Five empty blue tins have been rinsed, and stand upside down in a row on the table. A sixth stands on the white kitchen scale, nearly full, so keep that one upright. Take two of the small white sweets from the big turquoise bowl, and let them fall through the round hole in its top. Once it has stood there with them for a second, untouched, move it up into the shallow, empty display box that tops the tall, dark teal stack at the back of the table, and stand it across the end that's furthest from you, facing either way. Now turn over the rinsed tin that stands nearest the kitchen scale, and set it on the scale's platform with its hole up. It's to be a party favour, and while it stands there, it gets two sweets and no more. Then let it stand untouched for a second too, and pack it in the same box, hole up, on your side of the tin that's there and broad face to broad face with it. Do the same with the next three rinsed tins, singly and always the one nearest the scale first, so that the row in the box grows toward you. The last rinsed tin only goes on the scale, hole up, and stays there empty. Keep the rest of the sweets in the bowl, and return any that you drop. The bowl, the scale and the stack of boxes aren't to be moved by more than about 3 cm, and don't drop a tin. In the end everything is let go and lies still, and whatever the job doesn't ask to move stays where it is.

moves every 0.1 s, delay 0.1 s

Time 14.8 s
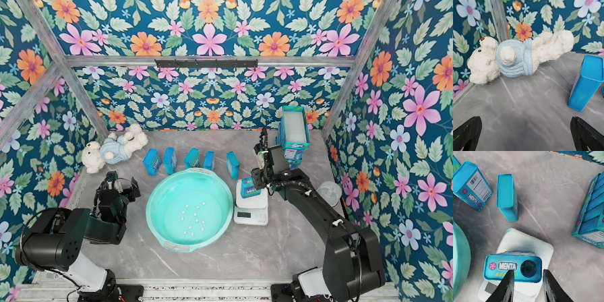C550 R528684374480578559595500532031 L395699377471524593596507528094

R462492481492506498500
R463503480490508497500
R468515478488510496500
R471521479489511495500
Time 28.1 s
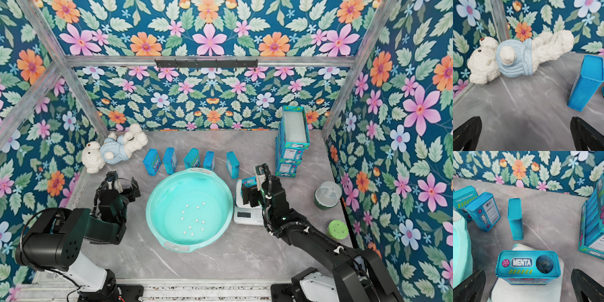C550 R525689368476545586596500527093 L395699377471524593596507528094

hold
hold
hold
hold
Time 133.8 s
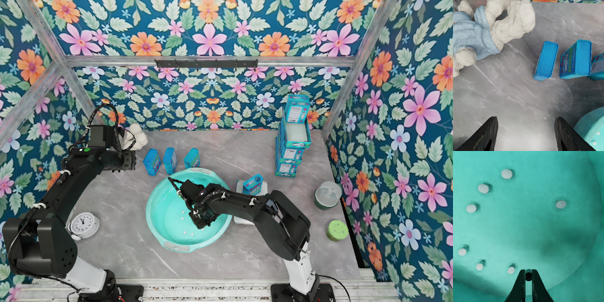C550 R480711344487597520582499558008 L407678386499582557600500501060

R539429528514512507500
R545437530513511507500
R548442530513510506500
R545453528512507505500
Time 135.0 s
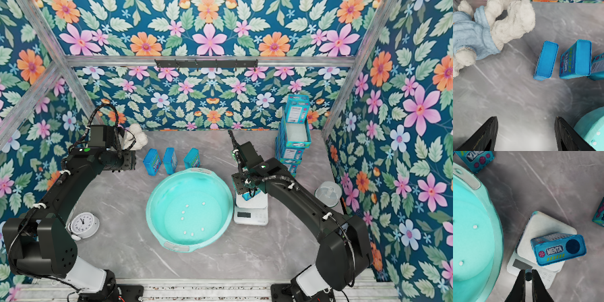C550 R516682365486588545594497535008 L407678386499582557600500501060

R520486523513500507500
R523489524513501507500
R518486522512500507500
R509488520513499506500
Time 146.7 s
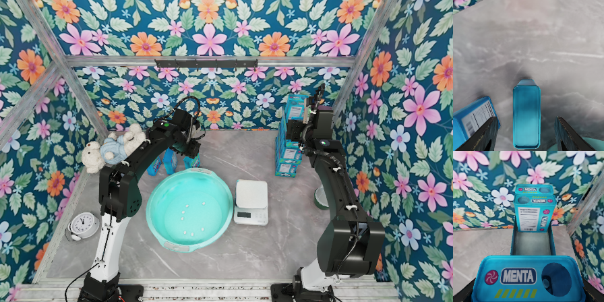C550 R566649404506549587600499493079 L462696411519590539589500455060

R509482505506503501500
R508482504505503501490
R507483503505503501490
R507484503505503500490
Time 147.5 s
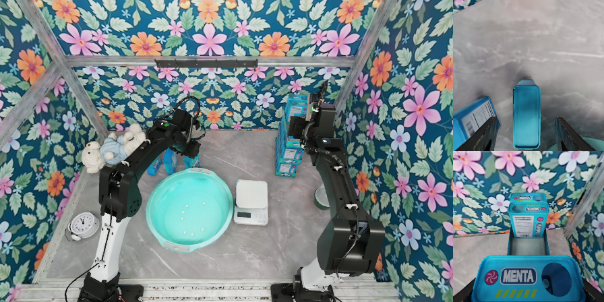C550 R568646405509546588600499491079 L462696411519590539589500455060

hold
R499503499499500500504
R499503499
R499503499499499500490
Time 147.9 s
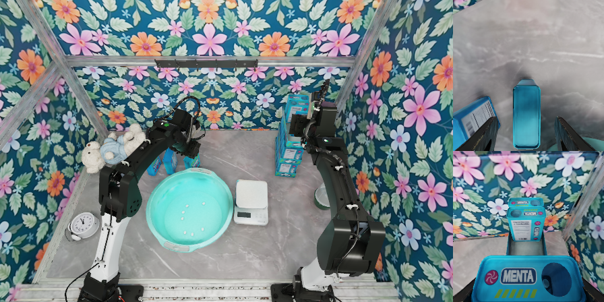C550 R569644405510545589599500489079 L462696411519590539589500455060

R499503499
R499502499
R499503499499499500504
R499503499
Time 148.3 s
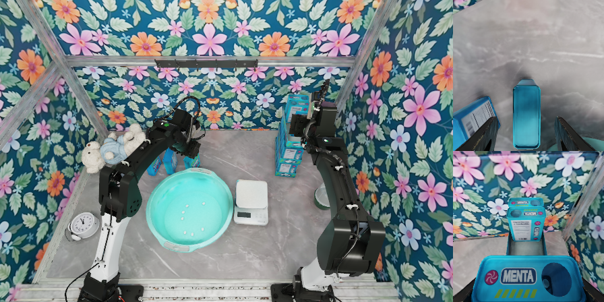C550 R569644405510545589599500489079 L462696411519590539589500455060

R499503500499499500490
R499502500
R500503506
R500503512499500500504
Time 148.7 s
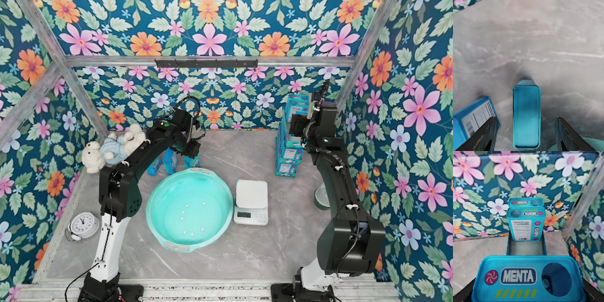C550 R569645405510545589599500489079 L462696411519590539589500455060

R501502526
R502498537501500500490
R501495530
R500500528
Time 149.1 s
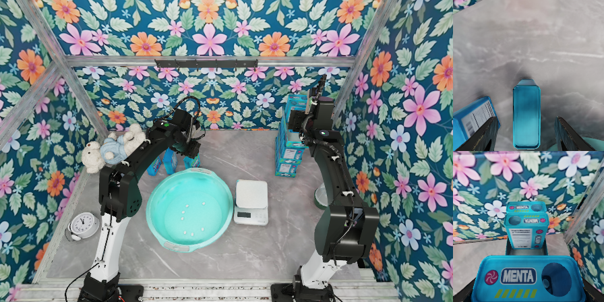C550 R570647414510546588599500489079 L462696411519590539589500455060

R500502528501500500504
R500506528
R499513524501500500490
R498510514
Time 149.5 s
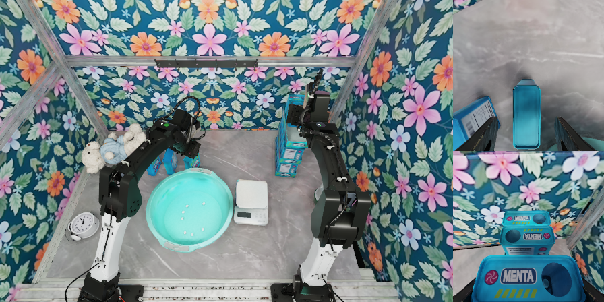C550 R570650422510547588599500489079 L462696411519590539589500455060

R498506512502499500504
R497504511504499500500
R497504510504499500490
R498508510
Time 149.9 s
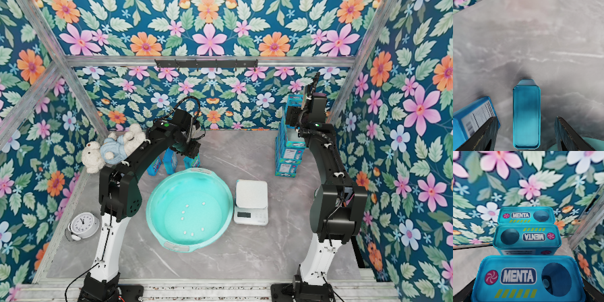C550 R571653425510547588599500489079 L462696411519590539589500455060

R498511509
R498513509500500500504
R498511509
R498508509500500500490
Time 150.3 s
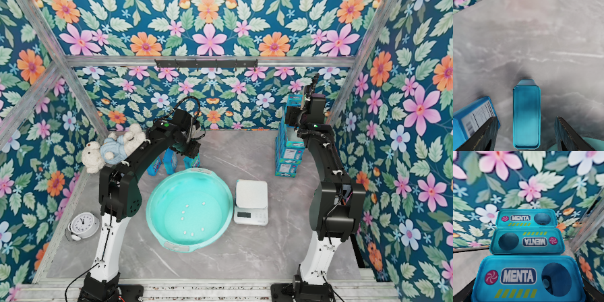C550 R571655427510545589599500489079 L462696411519590539589500455060

R497505509
R497501509
R497500508502499500504
R496501507
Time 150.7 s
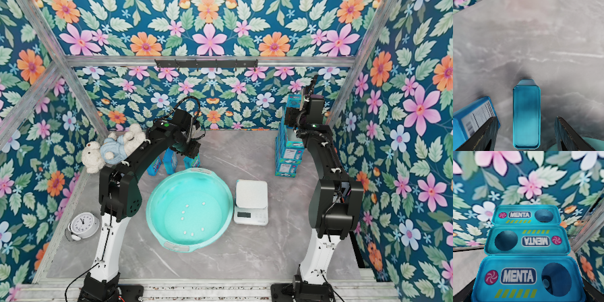C550 R571657429510546588599499489079 L462696411519590539589500455060

R497501506501500500490
R497501505
R497501505
R496501505501499500504
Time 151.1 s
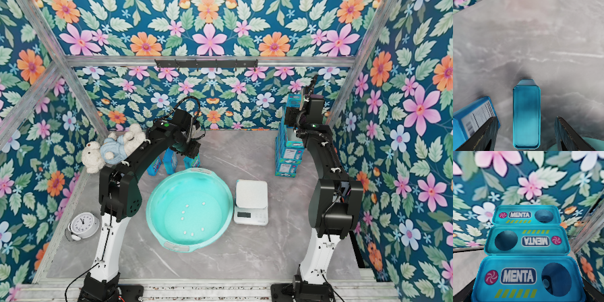C550 R571657429510546588599499489079 L462696411519590539589500455060

R498501504
R499501503500500500490
R499501501
hold
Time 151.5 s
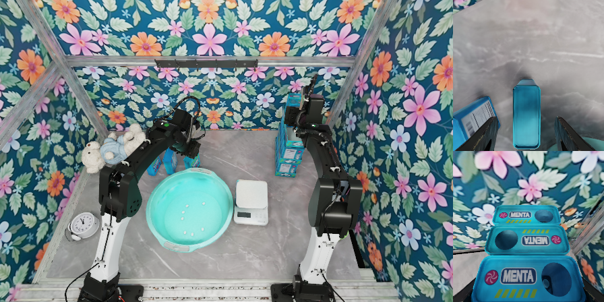C550 R571657431510545589599499489079 L462696411519590539589500455060

R499501499500500501504
R499502499
R499502499499500500490
R499502499
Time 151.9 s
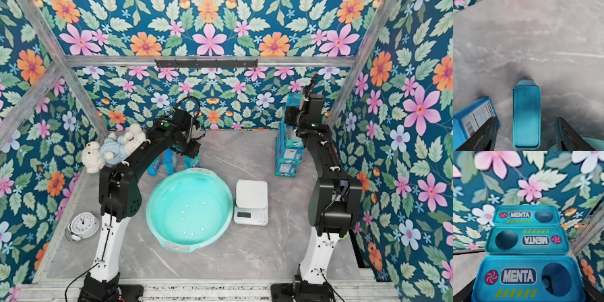C550 R571657431510545589599499489079 L462696411519590539589500455060

R499502499500500500504
R499502499
R499502499500500500490
R499502499500500501515 L501503502
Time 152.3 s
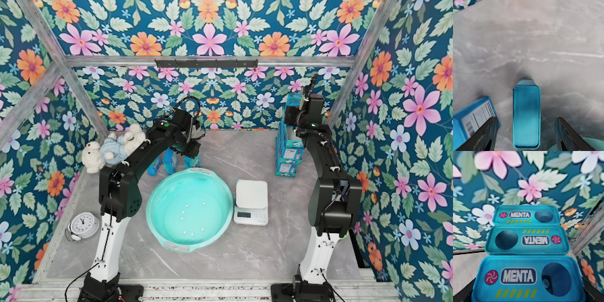C550 R571657431510545589599499489079 L462696411519590539589500455060

R499501499500500501515 L502508503
R499501499499500501511 L504517508
L506526512
R500495497 L507532514500499500500
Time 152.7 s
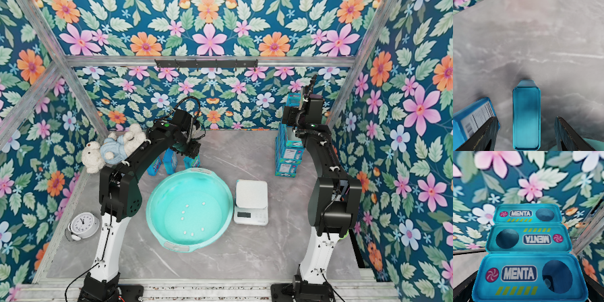C550 R571658431510545589599500489092 L463697412519590539589500455060

R500491494 L507532515
R500482487 L506521513
R499473480499499501500 L505511512
R497466468499497505500 L504502510503499499500
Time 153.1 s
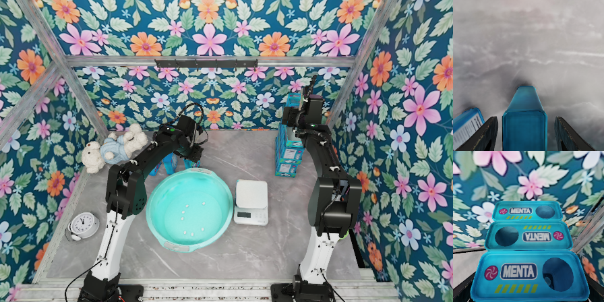C550 R571659430509547588599500489092 L464707414518591536589500455060

R496459458500496508500 L504499509503499499500
R490466451499494512500 L503499508502499499465
R489481447496493515500 L503499507502499499465
R493495461495495513500 L502500506502499499481
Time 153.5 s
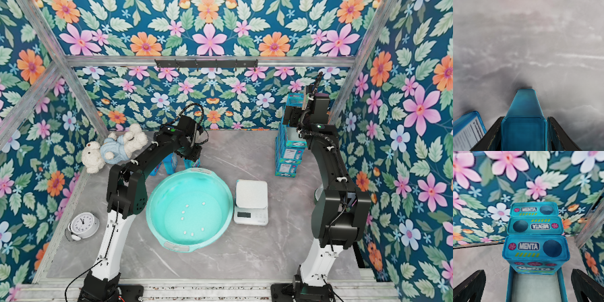C550 R568650420502547588600507493092 L464707415519591537589500455038

R488504463494494514500 L502501506501499499492
R484506462494493516500 L502501505501499499492
R486504465495494513500 L501501504501499500492
R484496463496494514500 L500498502501499500490
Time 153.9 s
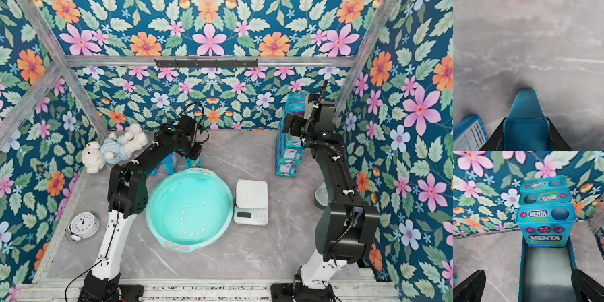C550 R564653409491552585598521498092 L465707416519590539589500455033

R481493462497493515500 L500494502
R484496466497494513500 L501493501502499499490
R481498465496494514500 L499482502503499498490
R478500464496493515500 L498471503505499496490
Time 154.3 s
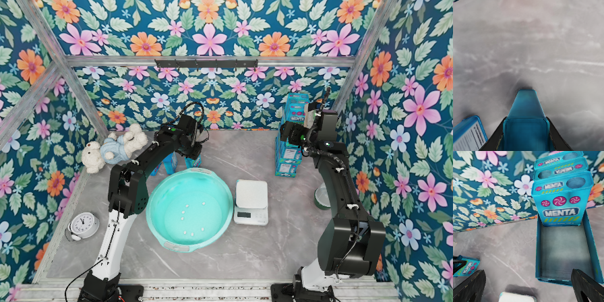C550 R558654400479553582594533502092 L465707417519590539590500456033

R481501467496494513500 L498469502505499496490
R479499466496494514500 L498454503506498492490
R477497466496493515500 L500440502507497488490
R478499468496494513500 L501435502507497487490
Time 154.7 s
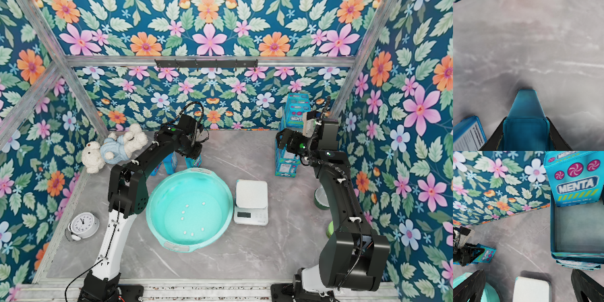C550 R553656392469553579589545505092 L466706417521589540590498457033

R475500466496493514500 L500425502506496482490
R473501463496492516500 L498423500504495479490
R476500468497493514500 L497436496502496481490
R473497468498492515500 L497437492499495480490
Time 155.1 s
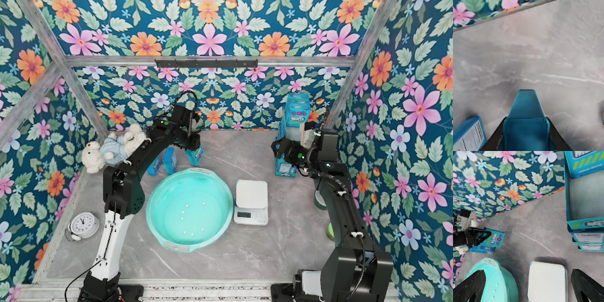C550 R546659382458553574582557506092 L467692419531584544591487461033

R471495468498492516500 L499436490498495478490
R475495473499493513500 L501442490499496481490
R473495472499493514473 L499443485499496479490
R471495471499492515473 L497441479498496478490
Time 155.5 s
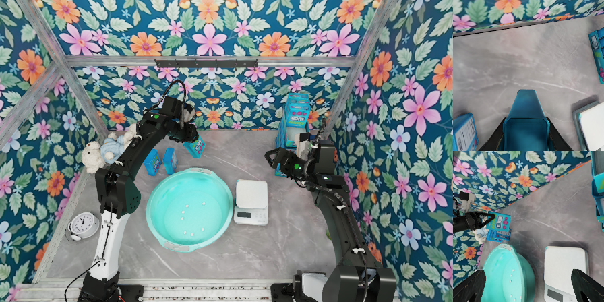C550 R539661373447549569573568507087 L467681419542579545590470467033

R476496474499493513485 L498447480500497481490
R474496472499493514500 L498446476502496478490
R472495471499493516500 L499451470502496476490
R475496475499493513500 L499459473502497480490
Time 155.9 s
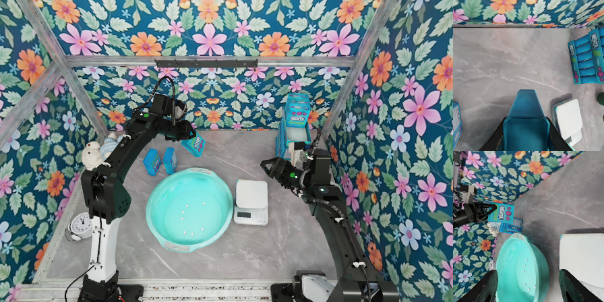C550 R532664366438544564563577508066 L465673412552574543585454474033

R474494475499493514500 L500457473504496478490
R472494475499493516500 L500459470505495476490
R476496477499494513500 L499467471504496479490
R474495476499494514500 L500465471505496477490
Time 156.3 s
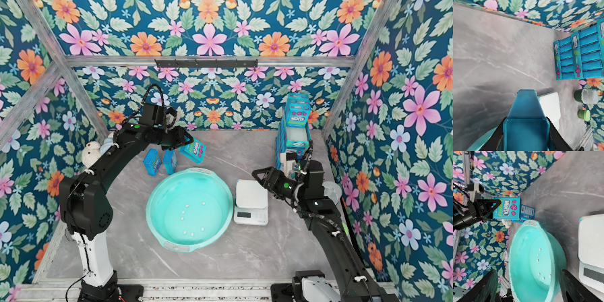C550 R523666358428538558551586507066 L464671402561566543578439483033

R472492477499494516500 L501465470507495475490
R476493480500495513500 L500471472505496479490
R475493480499495514500 L501470470506496478490
R472491481500495516500 L503469470507496476490
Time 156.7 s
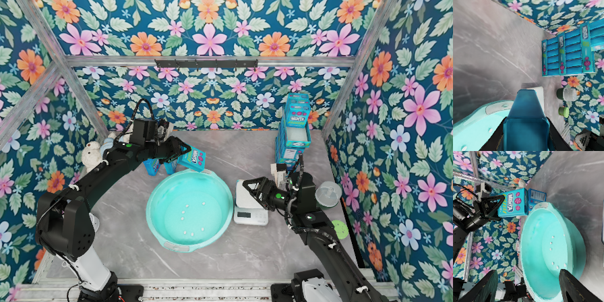C550 R515669350420531552539592506066 L464670391569556546566426490033

R476492483500496514500 L502474470506497479490
R474492486500497515500 L502474468505497478490
R472489489501498516500 L502473467506496476490
R476489491502498514500 L501477470506497480490
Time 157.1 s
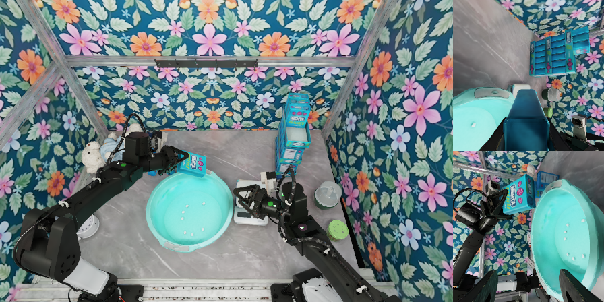C550 R505671343413522545526596503066 L463670382574544550553415496033

R474491496500499514500 L502477468506497478490
R471488500500499516500 L503476467507496476490
R475488501501500514500 L501479469506497480490
R478487503502500513500 L500479470506497479490
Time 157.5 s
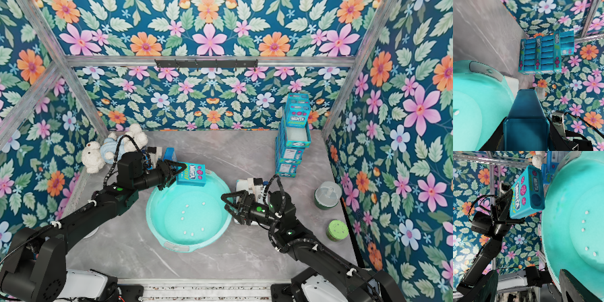C550 R495673339409514538515599499066 L462673371578532554537407501033

R482482507504502512500 L499476475507495480490
R481483507504501511500 L498482472506495481490
R488485505504501509500 L498480481507496485490
R493483506505502507500 L497477486508496486490
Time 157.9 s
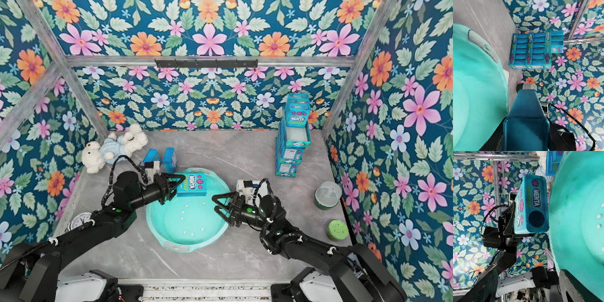C550 R488674340407507536507600496066 L463674361580521556522402505033

R495482506505502506500 L496479488507496488490
R495486505504502504500 L496483485506496489490
R495489506503501503500 L497484485506497490490
R496488506504501503500 L496484488507497491490
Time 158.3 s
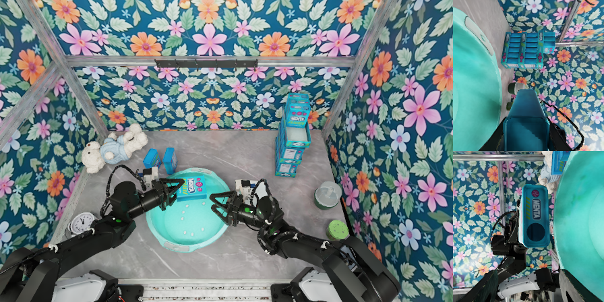C550 R486672340407503537503600497066 L463673358580513559512401505033

R496487506504501503500 L496484491507497492490
R497486505504501503500 L496485491506497493490
R497486505505502502500 L496485490506497493490
R498487505504502502500 L496486489506497493490
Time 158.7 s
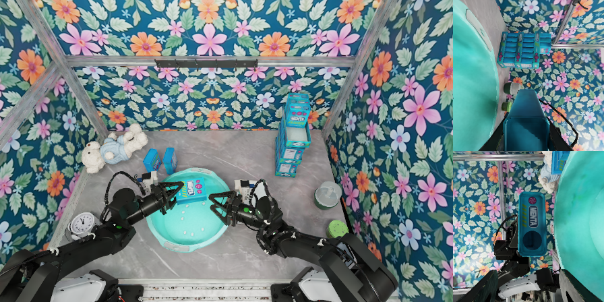C550 R485673340407503536502600497066 L463673355579509560507400506033

R498487505504502502500 L496487491506498494490
R499489505504501501500 L496486494506498495490
R500493503503501501500 L496485496506499496490
R500497501 L497486497506499497490
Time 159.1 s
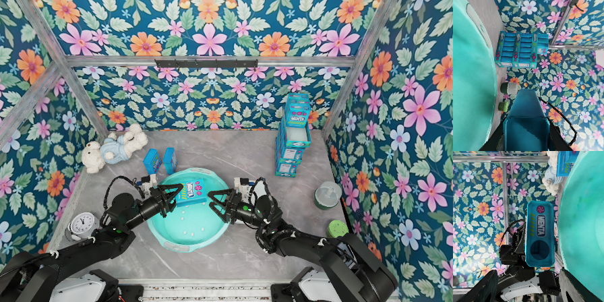C550 R485670341407500538500600499066 L462673354579506561503400506033

L497487496506499498490
L497488496506499498490
L497490496505499498490
L499494498504500499490
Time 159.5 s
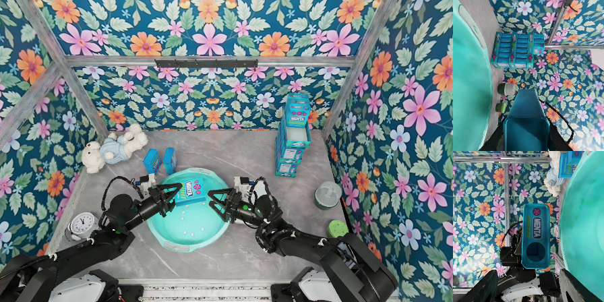C550 R485669342408500538500600500066 L462671353578502562501400502033

L500498499
hold
hold
L500502500
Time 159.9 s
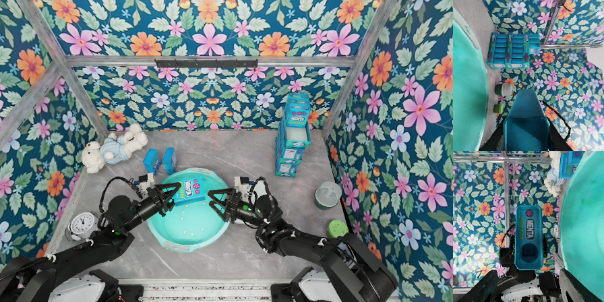C550 R485669342408500538500600501066 L462669353578500562500400500033

L500502500
L500502500
L500502500
L500502500
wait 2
R496501502
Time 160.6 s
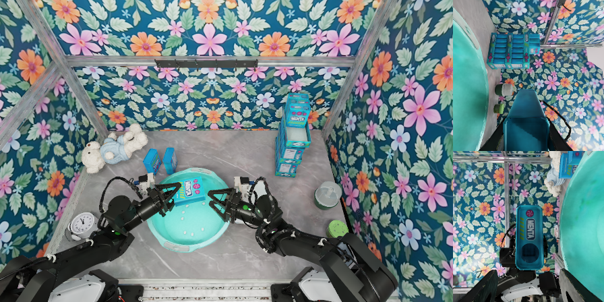C550 R485669342408499538500600501066 L462670353578500562500400500033

R492501504
R482501510
R474498516
R471495519
R473494518
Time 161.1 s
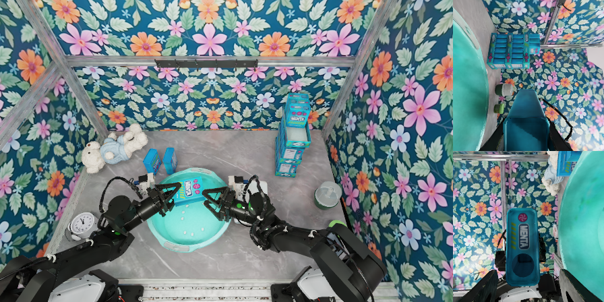C550 R479671344407501537501600499066 L462670353578500562500400500033

R481495513
R488496509
R494496506502501500460
R497497504502501500460
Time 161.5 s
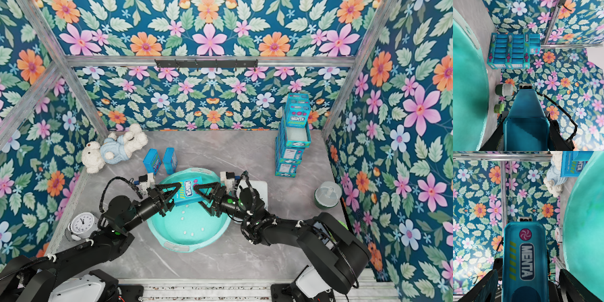C550 R473670347407501537500600500057 L462670353578500562501400500033

R498498504501501500478
R498499503501501500492
R498499503501501500492 L500500500499500500537
R498499503501501500492 L500500500499500500537
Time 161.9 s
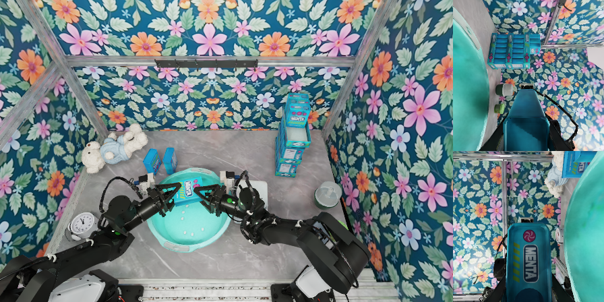C550 R473670347407500538500600501033 L462670353578500562501400500039

R498499503 L495501498499500500524
R499497502 L491500495
R502496503500501499490 L482500487500500501500
R506496505499502497490 L475501482499500502500
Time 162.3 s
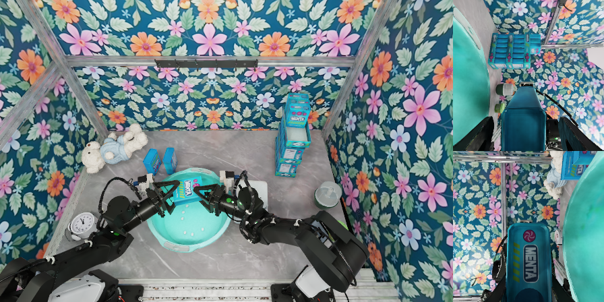C550 R473670348408500538501600501033 L460670352578500563501400500069

R513497507497505492490 L471503482499501506500
R520495509495508488490 L472508485497502510500
R527494512493511484490 L475514494495503516500
R532498515491513480490 L480517500493504520500
